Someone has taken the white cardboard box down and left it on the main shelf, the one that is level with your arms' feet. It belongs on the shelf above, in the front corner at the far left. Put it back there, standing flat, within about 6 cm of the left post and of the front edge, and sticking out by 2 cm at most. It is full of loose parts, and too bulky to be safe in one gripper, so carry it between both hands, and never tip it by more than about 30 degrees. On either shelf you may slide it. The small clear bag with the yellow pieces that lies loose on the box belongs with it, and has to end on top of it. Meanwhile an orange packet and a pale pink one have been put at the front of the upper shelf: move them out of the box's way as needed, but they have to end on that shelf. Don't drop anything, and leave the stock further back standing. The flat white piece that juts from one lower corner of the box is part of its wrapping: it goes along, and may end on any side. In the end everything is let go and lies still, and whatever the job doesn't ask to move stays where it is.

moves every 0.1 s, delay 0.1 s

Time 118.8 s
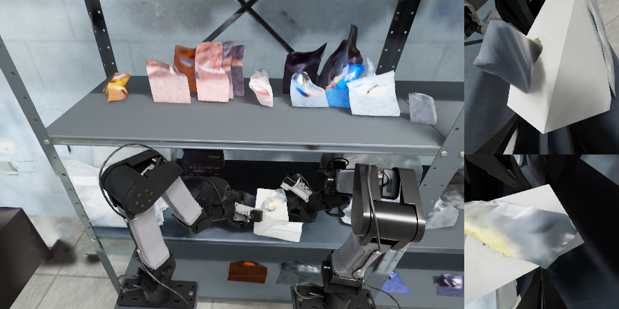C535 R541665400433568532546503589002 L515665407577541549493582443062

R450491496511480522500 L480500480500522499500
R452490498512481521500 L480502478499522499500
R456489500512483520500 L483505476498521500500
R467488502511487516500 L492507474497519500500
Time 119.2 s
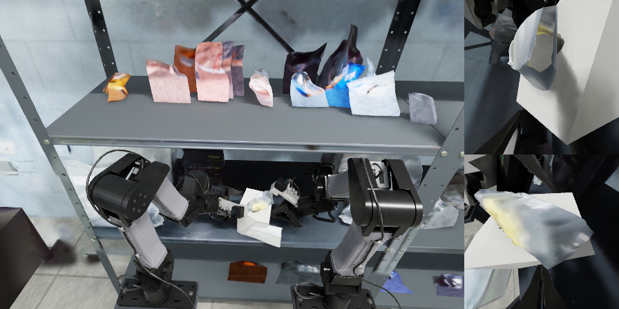C535 R527666397419554521527503596002 L503662409581538544489584447062

R472487504510489514500 L495509475495517500500
R476487505510490513500 L497510477494516500500
R476488505509490512500 L496511478493514500500
R479489504508492511500 L497511479493512500500
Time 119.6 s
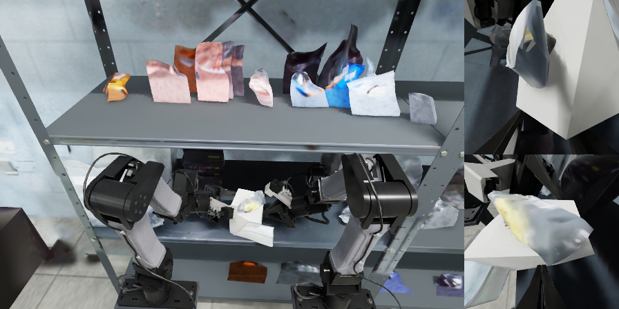C535 R522666398414547518520499598002 L499663409583539539485584449062

R483490504507493510500 L498512479493511500500
R485491503506493509500 L499512480493510500500
R490493502504495507500 L501512482493508500500
R493495502503497505500 L502512484493505500500
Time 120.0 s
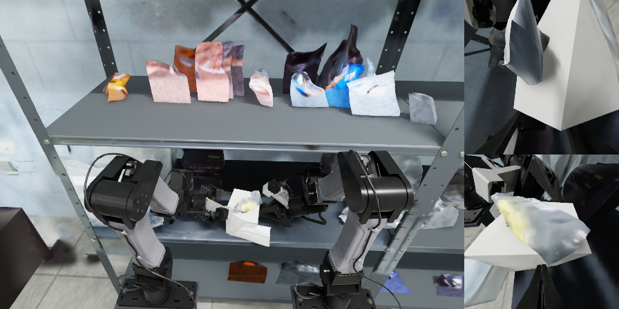C535 R520666398411543517517498598002 L497663408584540537483584449062

R495496501502498503500 L503512486494504501500
R495496502502498503500 L503512486494504501500
R495496501502498503500 L502512486494504501500
R495496501502498503500 L503512486494504501500
R495496501502498503500 L503512486494504501500
R495496501502498503500 L502512486494504501500
R495497501502498503500 L502511487494504501500
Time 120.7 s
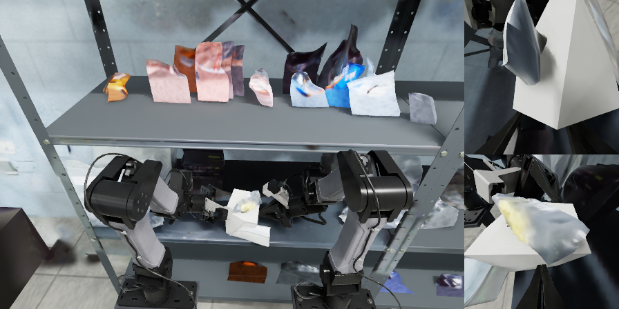C535 R520666398411543517517498598002 L497664408584540537483584448062

R495497501502498503500 L503510488494503500500
R496497501502498503500 L503508489495503500500
R496497501502499502500 L503507490496503499500
R496497501 L503506491496503499500
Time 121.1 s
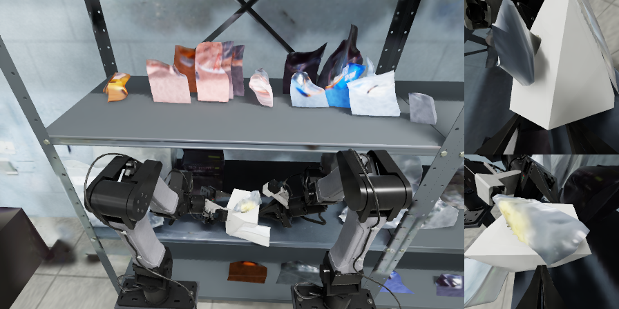C535 R520666398411542516517498599002 L496665407584541535481583447062

R497497501 L503505492497503499500
R497497501 L503504492497502499500
R497497501 L502503493497502499500
R497497501 L502503493497502499500
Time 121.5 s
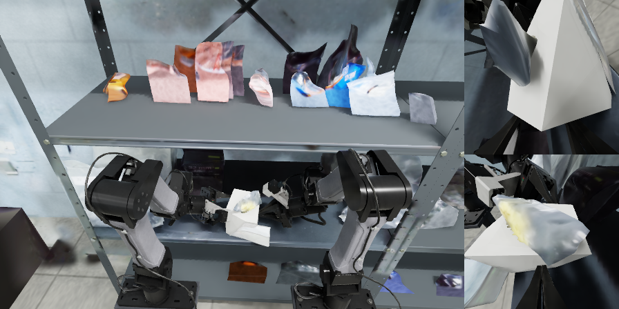C535 R520666398411542516517498598002 L496665407584542535481583447062

R497497501 L503502494498502499500
R497497501 L503502494498502499500
R497497501 L502502494498502499500
R497497501 L502502495
R497497501 L502501495
R497497501 L502501495
R502503495500498498540 L498500498499500499500
